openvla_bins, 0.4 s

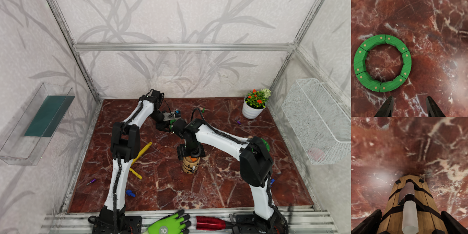R 74 200 880, 0 64 77, 99 -11 10, 79. L -35 58 1012, 48 54 69, 7 76 -64, 43. Camera 885, 1 -63 -78

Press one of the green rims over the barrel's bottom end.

128 128 128 128 128 128 196 131 129 131 127 129 126 121
